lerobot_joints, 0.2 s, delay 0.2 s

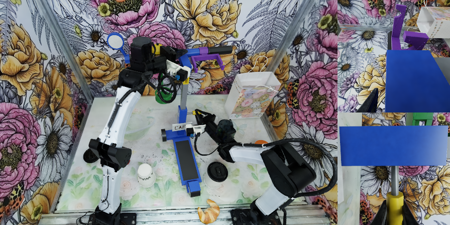R joints 26 97 41 56 -3 -90, 427 -86 208, 87 49 0, 0 0 100, 20. L joints -22 124 153 -33 38 91, 478 -4 488, 49 -87 -6, -6 4 -100, 43. Camera -109 72 860, 64 -2 -77, -3 -100 0
{"right_j1.pos": 25.5, "right_j2.pos": 96.5, "right_j3.pos": 40.7, "right_j4.pos": 55.7, "right_j5.pos": -3.3, "right_j6.pos": -90.1, "right_grip.pos": 21, "left_j1.pos": -22.3, "left_j2.pos": 123.8, "left_j3.pos": 152.6, "left_j4.pos": -33.0, "left_j5.pos": 38.0, "left_j6.pos": 90.8, "left_grip.pos": 46}

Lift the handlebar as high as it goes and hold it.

{"right_j1.pos": 26.8, "right_j2.pos": 97.3, "right_j3.pos": 41.5, "right_j4.pos": 55.6, "right_j5.pos": -4.9, "right_j6.pos": -90.1, "right_grip.pos": 7, "left_j1.pos": -22.2, "left_j2.pos": 122.0, "left_j3.pos": 150.9, "left_j4.pos": -26.5, "left_j5.pos": 39.1, "left_j6.pos": 90.3, "left_grip.pos": 44}
